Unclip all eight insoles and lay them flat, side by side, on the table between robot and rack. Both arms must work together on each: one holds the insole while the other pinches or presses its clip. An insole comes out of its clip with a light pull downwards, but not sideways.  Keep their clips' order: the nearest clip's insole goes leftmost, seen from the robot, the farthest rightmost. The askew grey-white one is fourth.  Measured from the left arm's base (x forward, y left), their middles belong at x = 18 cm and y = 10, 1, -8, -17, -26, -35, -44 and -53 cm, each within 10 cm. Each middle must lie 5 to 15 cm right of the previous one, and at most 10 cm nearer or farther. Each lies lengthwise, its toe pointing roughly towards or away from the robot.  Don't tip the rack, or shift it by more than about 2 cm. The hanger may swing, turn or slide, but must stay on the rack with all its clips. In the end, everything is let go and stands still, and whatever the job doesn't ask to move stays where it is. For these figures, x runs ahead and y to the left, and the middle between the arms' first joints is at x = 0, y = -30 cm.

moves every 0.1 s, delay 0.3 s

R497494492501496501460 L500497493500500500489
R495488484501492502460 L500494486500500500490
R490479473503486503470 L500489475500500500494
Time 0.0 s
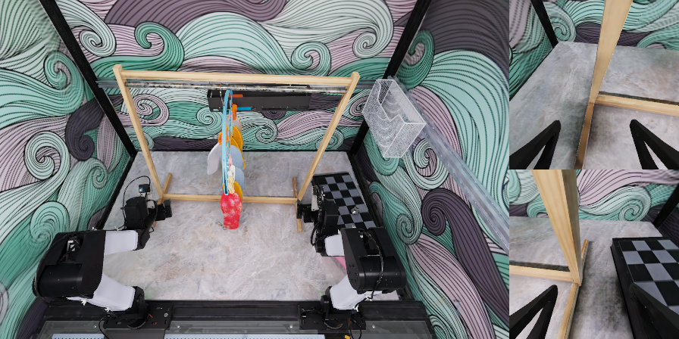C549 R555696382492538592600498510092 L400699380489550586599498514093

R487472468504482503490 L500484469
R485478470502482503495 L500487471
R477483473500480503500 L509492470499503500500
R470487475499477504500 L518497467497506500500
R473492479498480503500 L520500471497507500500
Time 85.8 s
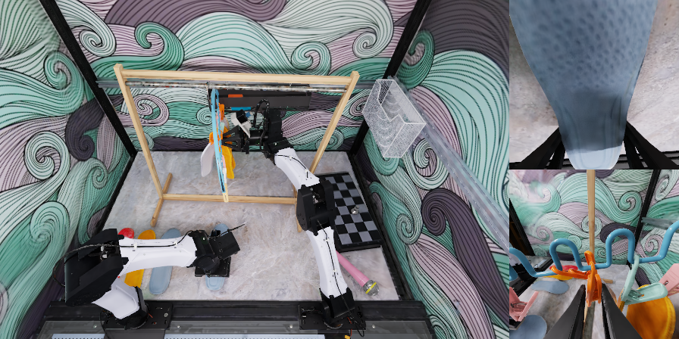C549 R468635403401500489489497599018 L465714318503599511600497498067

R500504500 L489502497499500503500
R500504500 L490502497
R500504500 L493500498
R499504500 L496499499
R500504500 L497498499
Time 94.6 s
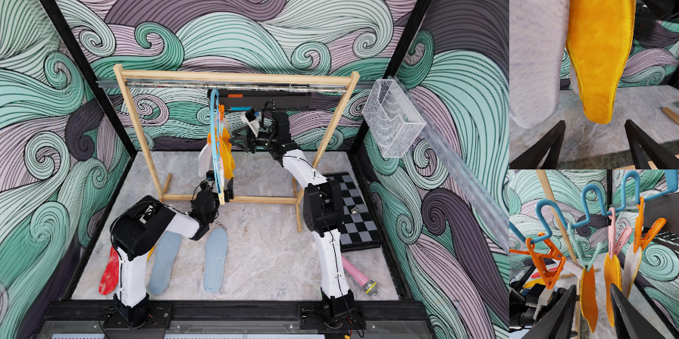C549 R476641414402506518518511598042 L466683401518508598598493483079

R500468496511501503500 L511492508504505498500
R500468495511501503500 L511493504504505498500
R501468495511501503500 L510492502503505498500
R501468495511501503500 L510493501503505498500
R501468494511500503500 L510494501503505499500
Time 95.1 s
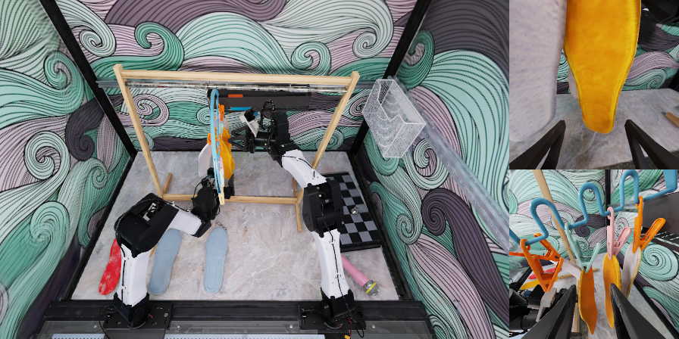C549 R476641415402506519520510597042 L466682404518505598598493483079

R501468494511500503500 L510493501503505499500
R501468494511500503500 L509493501503505499500
R501468494511500503500 L510493501503505498500
R500468494511500503500 L509494501503505498500
R501468494511500503500 L509493501503505498500
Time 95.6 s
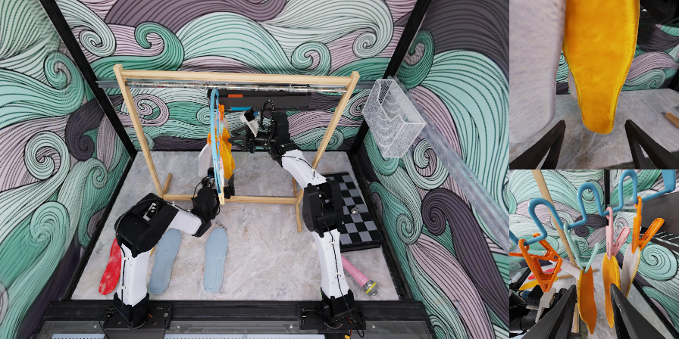C549 R476641415402506520520510597042 L467682404518505598598493482079

R500469494510500503500 L509494501503505498500
R500472495510500503500 L509494501503505498500
R500475496509500503500 L509494501503505498500
R500475496509500503500 L509494501502505498500
R500476496509500503500 L509495501502505498500
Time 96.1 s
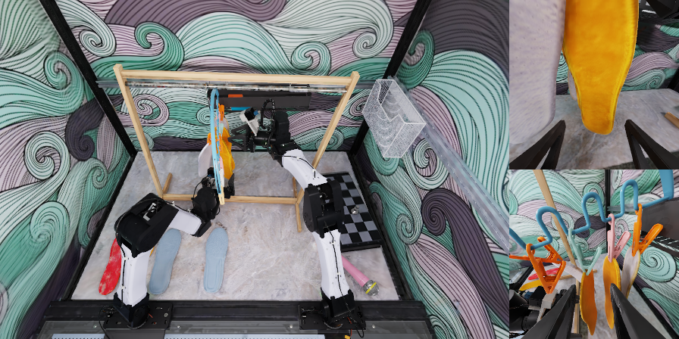C549 R476639415402505520520509597042 L467682404518505598598493482079

R500476496509500503500 L510495501502505498500
R500476496509500503500 L510495501502505498500
R500477496508500503500 L509495501502504498500
R500477496508500502500 L509495501502504498500
R500478496508500502500 L510495501502505498500
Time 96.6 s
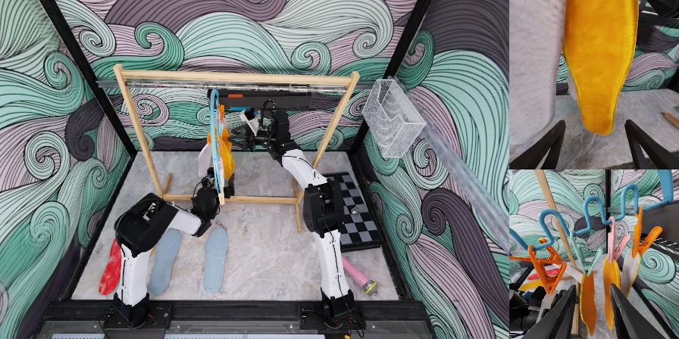C549 R476639415402505520520508598042 L467682405519504598598493482079

R500478496508500502500 L509495501502504498500
R500478496508500502500 L509495501502504498500
R500478496507500502500 L509495501502504498500
R500478496507500502500 L509495501502504498500
R500478496508500502500 L509495501502504498500
R501478496508500502500 L509496501502504499500
R500478496508500502500 L507497500502504499500
R500478496508500502500 L505498499501503499500
R500478496508500502500 L503498499
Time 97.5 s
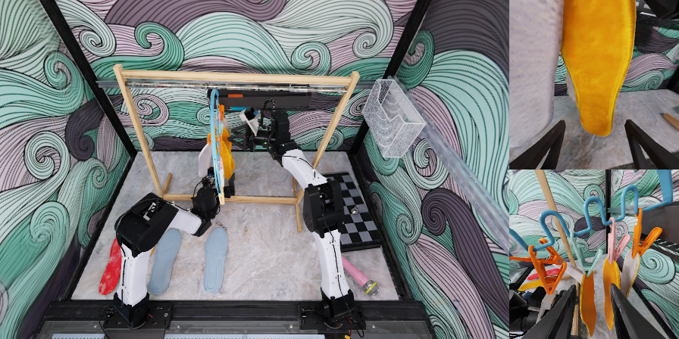C549 R476638415402505520520508598042 L467681405520504598598492481079

R500478496508500502500 L502498499
R500478496508500502500 L502498499
R501479497507500502500 L502498499
R501482498507500502500 L502498500
R501487499505500502500 L501498500
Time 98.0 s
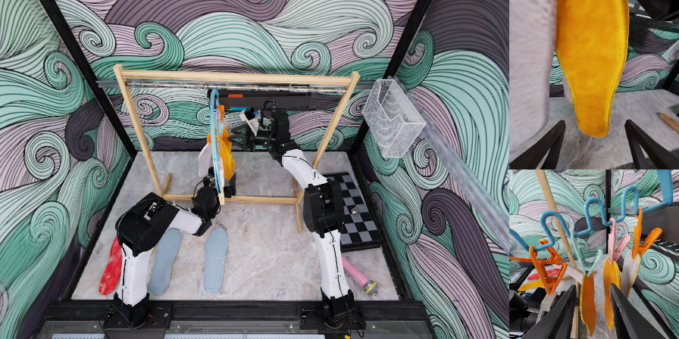C549 R476638414402504520520508598042 L468681405522503598597492478079

R500491500504500501500 L501498499
R500493500 L502498499
R500494500 L501498499
R500494500 L501498499
R497494501 L501500502500502500500
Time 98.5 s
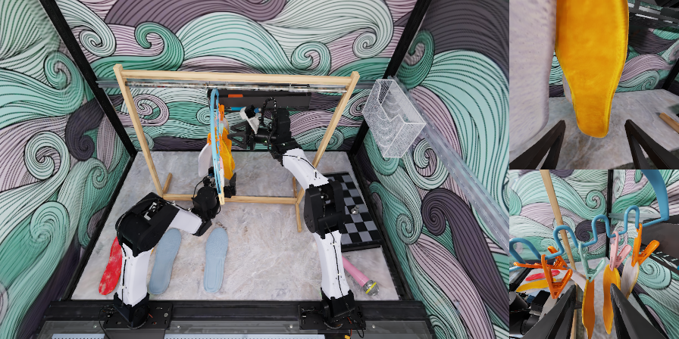C549 R476634414402502520520504598042 L469681405522503597597492478079

R493494502 L500501504500504500500
R486495503 L499503506499506500500
R481501506502500500500 L498505508498507500500
R478511509 L501504509499506500500
R478522514498501498500 L505504509499504500500
R484533517494502497500 L507504506498503500500
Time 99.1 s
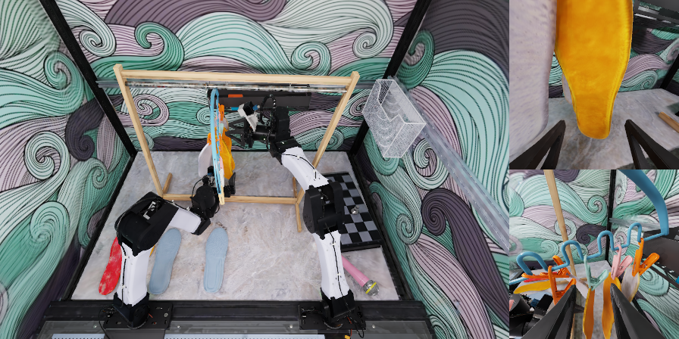C549 R474629412402500519519499598042 L468681406525503597597492476079

R488536518493502497500 L506505507498502500500
R492534516493502497500 L505505508
R493529515495502497500 L505505509
R492526513495501498500 L503506509
R493526512495501498500 L502505506
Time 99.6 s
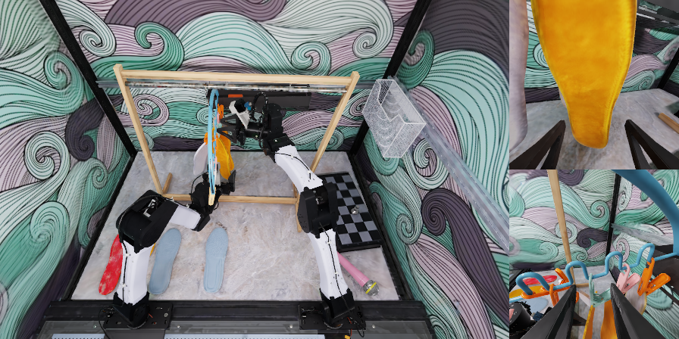C549 R467626412402498519519495598042 L469681410528502596596492472079

R494528512495501498500 L501505507
R495530511494501497500 L502505507
R495530511494501497500 L502506508
R496529511494500498500 L501506505
R496528511494500498500 L500506503
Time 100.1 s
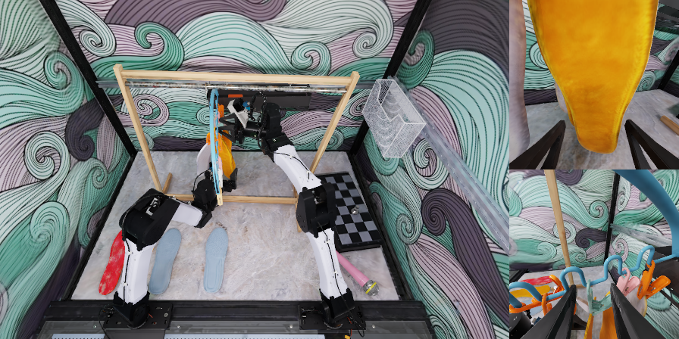C549 R466626413402498520520494598042 L470681413528502596596492472079

R496528511495500498500 L500505501
R496528511495500498500 L500505501
R496528511494500498500 L500504501
R496528511494500498500 L500504501
R496528511495500498500 L500504501
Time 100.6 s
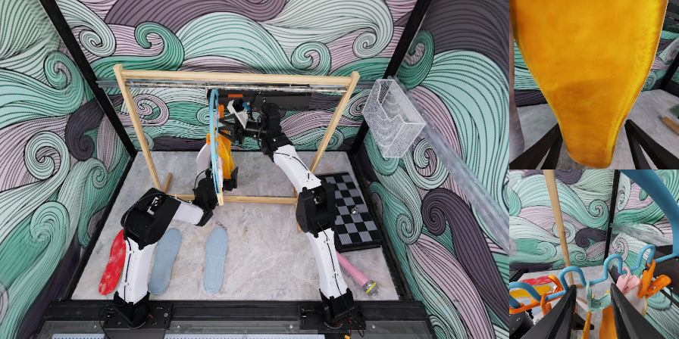C549 R466626413402498520520494598042 L470682414528503596596492472079

R496528510494500498500 L500504501
R496528510494500498500 L500504501
R496529511494500498500 L500503501
R496529511494500498500 L500503501
R496529511494500498500
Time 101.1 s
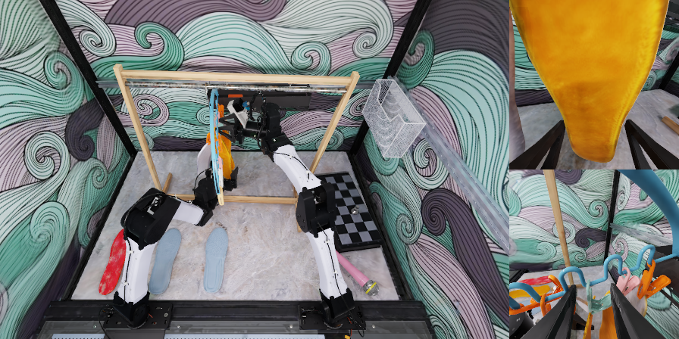C549 R466626413402498520520494598042 L470682414528503596596492472079

R496528510494500498500
R496528511494500498500
R497526509495500498500
R497521507496500498500
R498519506496500499500
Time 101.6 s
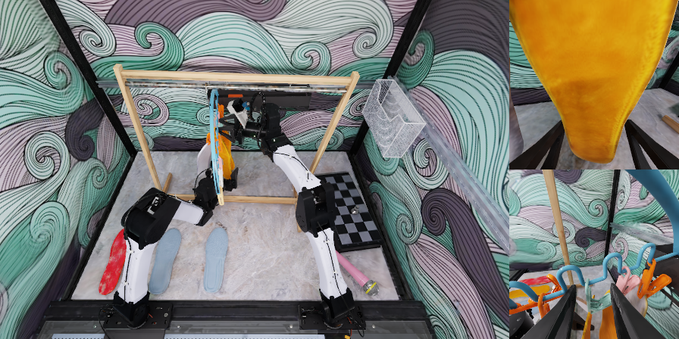C549 R466627414402499520520495598042 L470683414529504596596491472079

R498518506496500499500
R498518506496500499500
R498518506496500499500
R498518506496500499500
R498518506496500499500
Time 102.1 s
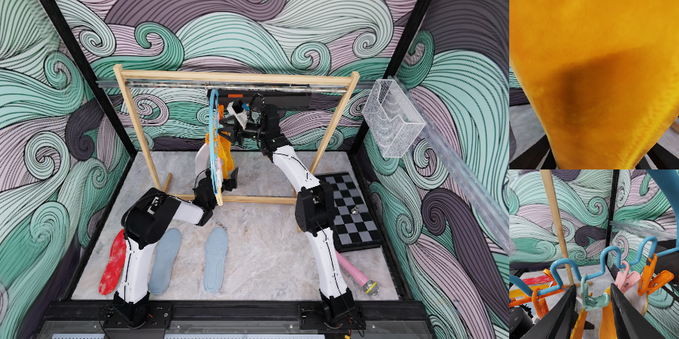C549 R466628414402499520520496598042 L470683414529504596596491472079

R498518506496500499500
R498518506496500499500
R498518506496500499500
R498515505497500499500
R499508503
